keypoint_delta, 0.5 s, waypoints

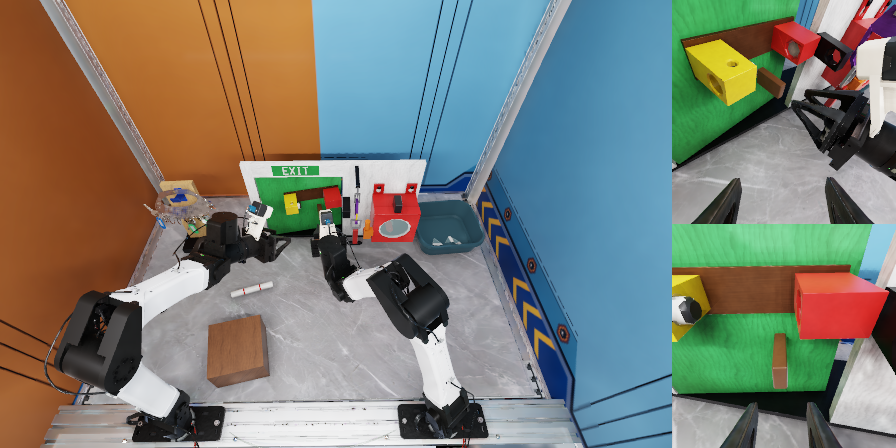R -43 755 616, -17 17 97, 99 1 17, 35. L -165 706 541, 65 44 62, 75 -22 -63, 61. Camera 888, -1 77 64, 100 1 0

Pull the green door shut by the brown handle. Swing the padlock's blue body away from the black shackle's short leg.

R499502501490502497498501501 L455504464459515554425527504
